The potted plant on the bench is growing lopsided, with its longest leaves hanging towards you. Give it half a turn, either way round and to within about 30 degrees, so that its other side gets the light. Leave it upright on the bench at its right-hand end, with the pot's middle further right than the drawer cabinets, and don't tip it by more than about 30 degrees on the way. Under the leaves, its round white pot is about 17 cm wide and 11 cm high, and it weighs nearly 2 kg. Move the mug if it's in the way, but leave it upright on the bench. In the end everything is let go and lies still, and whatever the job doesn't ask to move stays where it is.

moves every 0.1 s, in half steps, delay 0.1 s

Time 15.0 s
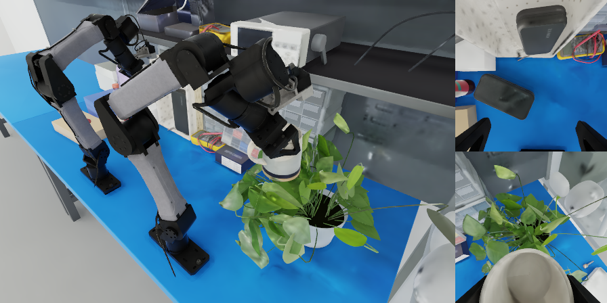C535 R528571365568566532536507407078 L418591502536587535572498430092

R482492537489506496500
R482490531489508494500
R482494534488510495500
R478498551486506496500
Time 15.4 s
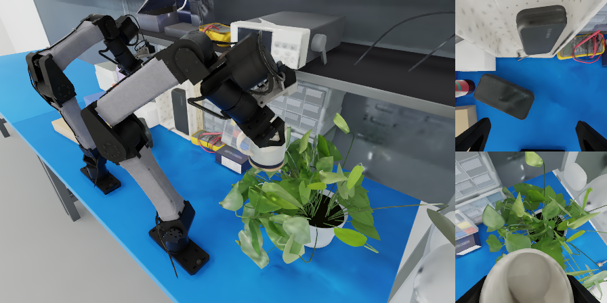C535 R523574377562570535541508409078 L418591502536587535572498430092

R489486530489508491500
R490484522491514487500
R490488525490516485500
R481492546490510485500
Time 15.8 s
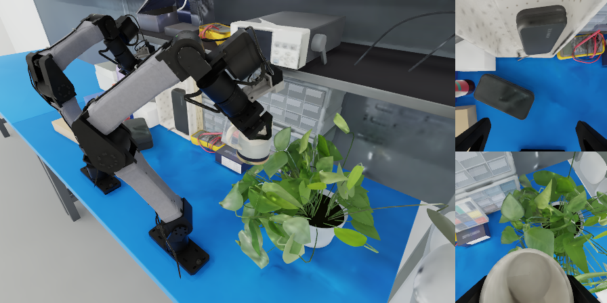C535 R517577388555575536547508412078 L418591502536587535572498430092

R497480527496514480500
R507478520499522477500
R510478526500524476500
R501480550501516477500
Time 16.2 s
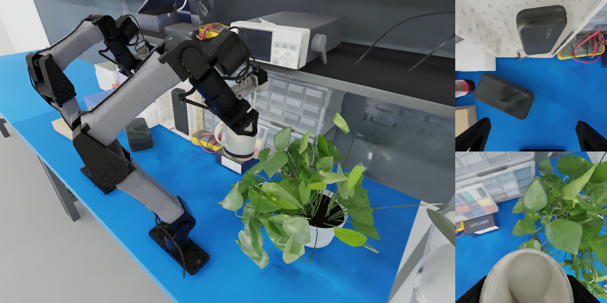C535 R510581397550579536552506415078 L418591502536587535572498430092

R511474533506518476500
R519478531507524475500
R521486540507526478500
R512492559507520478500
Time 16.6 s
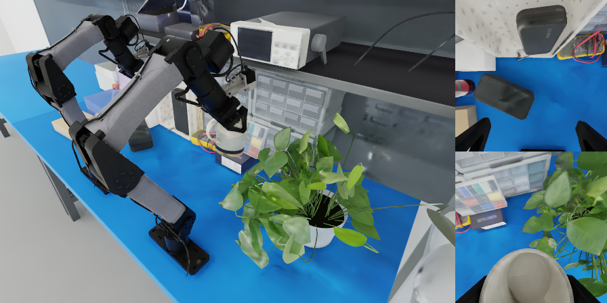C535 R504584406547580536555505417078 L418591502536587535572498430092

R521484545510522478500
R521486543510524478500
R515488548511524477500
R506498561510520478500
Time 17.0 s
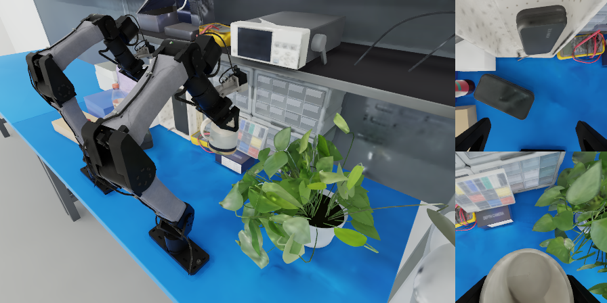C535 R499588414546582535556504417078 L418591502536587535572498430092

R514492549511520479500
R514492546513524478500
R508494549513522475500
R493504559511518477500
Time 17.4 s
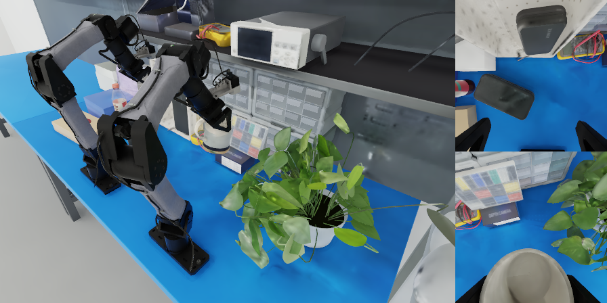C535 R494593422545583533556503417078 L418591502536587535572498430092

R505496546511518477500
R506496543513520475500
R501498544514520474500
R488508553514516474500
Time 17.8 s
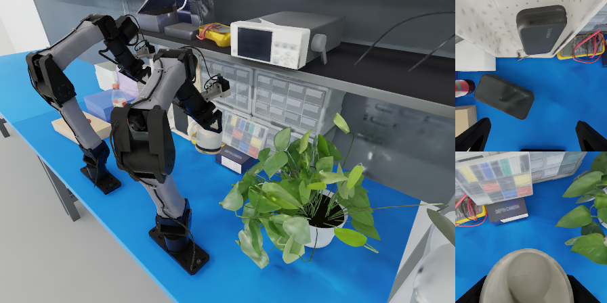C535 R488599430545584532556502417078 L418591502536587535572498430092

R500500543513516475500
R500500540514516474500
R496500541517516471500
R483512547517514471500
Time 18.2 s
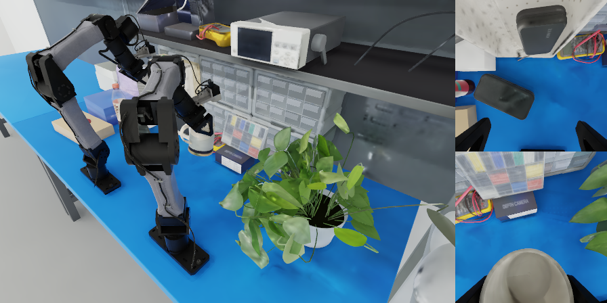C535 R481605435545584531556500417078 L418591502536587535572498430092

R495504539516514473500
R499506538517514474500
R496508538520514472500
R486520542519510470500
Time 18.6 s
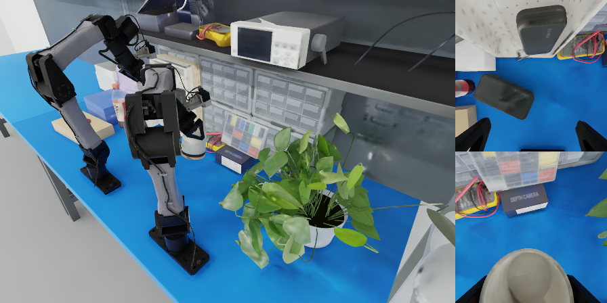C535 R473612440546583531556499417078 L418591502536587535572498430092

R495510537517510471500
R500512537520510474500
R503516537522510473500
R496532541519508473500
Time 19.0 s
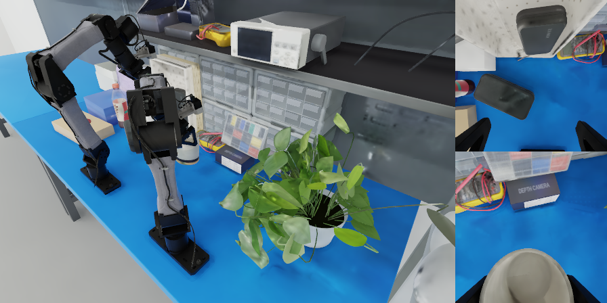C535 R467620444548582531557499418078 L418591502536587535572498430092

R502518536517506474500
R506520534519508476500
R509524532521508476500
R509536532520506474500
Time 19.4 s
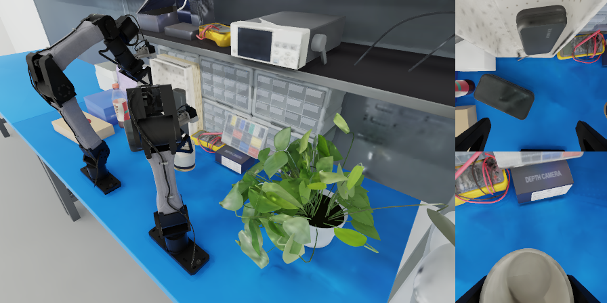C535 R462630447548582532557498418078 L418591502536587535572498430092

R511526528519506476500
R517516528519506476500
R521504527521506476500
R523506523519506476500
